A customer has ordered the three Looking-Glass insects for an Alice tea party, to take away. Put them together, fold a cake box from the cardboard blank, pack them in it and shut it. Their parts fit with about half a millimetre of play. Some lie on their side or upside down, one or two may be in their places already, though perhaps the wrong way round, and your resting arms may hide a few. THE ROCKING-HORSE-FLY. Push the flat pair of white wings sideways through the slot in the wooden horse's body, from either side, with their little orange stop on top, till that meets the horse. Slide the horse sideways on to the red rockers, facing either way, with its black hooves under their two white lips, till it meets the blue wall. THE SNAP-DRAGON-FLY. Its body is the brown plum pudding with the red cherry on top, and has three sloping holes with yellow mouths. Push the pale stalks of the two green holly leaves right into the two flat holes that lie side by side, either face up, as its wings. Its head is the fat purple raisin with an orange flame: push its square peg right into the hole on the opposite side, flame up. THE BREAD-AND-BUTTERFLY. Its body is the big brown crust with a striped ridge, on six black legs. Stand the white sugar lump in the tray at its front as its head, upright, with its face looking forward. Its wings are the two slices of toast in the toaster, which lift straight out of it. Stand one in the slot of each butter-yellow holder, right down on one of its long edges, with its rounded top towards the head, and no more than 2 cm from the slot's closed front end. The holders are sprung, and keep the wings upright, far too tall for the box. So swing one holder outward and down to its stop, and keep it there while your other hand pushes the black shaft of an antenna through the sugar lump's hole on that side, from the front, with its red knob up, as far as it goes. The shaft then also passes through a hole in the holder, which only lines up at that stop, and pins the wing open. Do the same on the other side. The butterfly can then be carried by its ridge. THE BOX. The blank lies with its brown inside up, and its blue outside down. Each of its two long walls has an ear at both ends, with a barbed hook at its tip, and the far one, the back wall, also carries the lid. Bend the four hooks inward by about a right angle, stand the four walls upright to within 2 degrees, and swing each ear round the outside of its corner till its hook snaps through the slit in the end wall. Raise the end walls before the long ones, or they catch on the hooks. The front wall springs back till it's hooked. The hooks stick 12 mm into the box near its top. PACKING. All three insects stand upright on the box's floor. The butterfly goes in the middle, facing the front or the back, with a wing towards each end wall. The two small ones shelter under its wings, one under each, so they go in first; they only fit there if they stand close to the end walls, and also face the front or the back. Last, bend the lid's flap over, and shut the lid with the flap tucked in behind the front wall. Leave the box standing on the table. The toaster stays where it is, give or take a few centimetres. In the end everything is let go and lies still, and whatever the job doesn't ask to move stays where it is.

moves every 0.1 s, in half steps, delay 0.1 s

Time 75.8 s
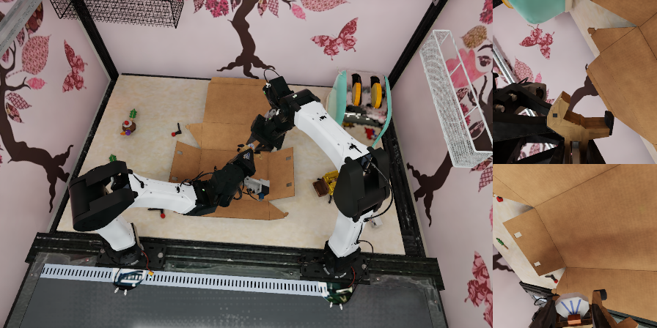C560 R504691371447585505580551468034 L503692367540521589447585504017

R499504490
R499504490
R499504490
R499504490
R499504490
R499504490
R501504492
R499504492
R501504492
R501504492
R501504492
R499504492
R499504492
R501504492
R501504492
R501504492
R499504492
R499504492
R511486491
R521470492
R529454492
R538440495
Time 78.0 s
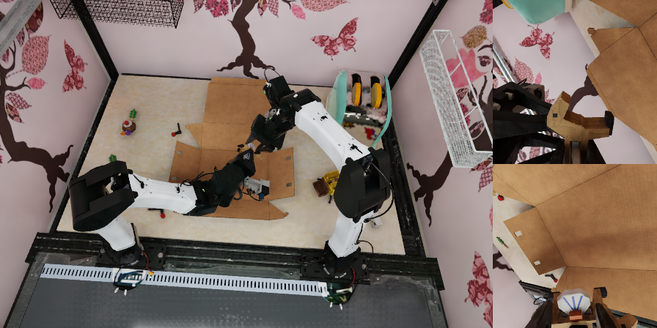C560 R504690370448585504580551469036 L504691367540521589447585504017

R532450498
R522466502
R511480507 L500504498
R505484516 L502504498
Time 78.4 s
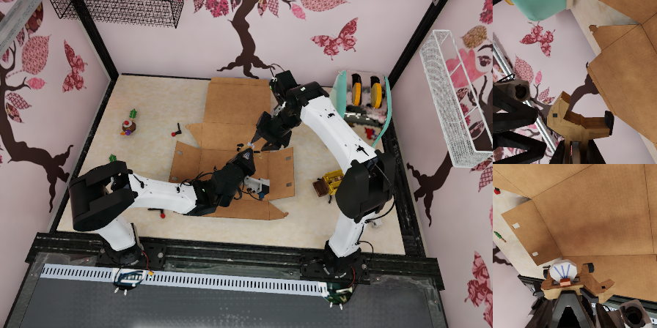C560 R508685367449586500581548467036 L503691368539520590447585504017

R504482520508502503500 L502504498
R504482522508502503500 L502504498
R502482524508502503500 L502504498
R502482524508502505500 L502504498
